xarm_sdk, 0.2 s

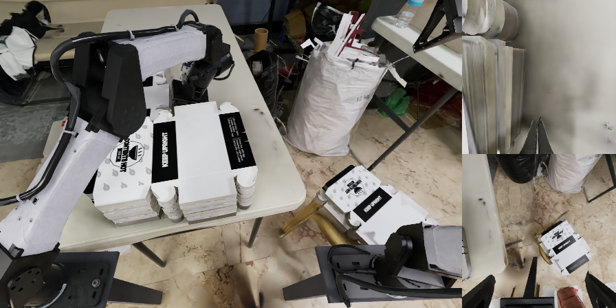R 274 -360 305, 45 -1 -89, -1 -100 0, 92. L 449 122 17, 16 47 -87, 22 -88 -43, 0. Camera -44 -9 460, 59 -3 -81, -3 -100 2
right.set_servo_cartesian([273.8, -359.9, 304.6, 179.7, -27.0, -0.7])
right.set_gripper_position(850)
left.set_servo_cartesian([448.7, 122.3, 16.5, -153.7, -14.0, 7.3])
left.set_gripper_position(0)

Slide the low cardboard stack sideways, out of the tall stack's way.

left.set_servo_cartesian([454.3, 124.9, 17.1, -153.0, -15.6, 7.7])
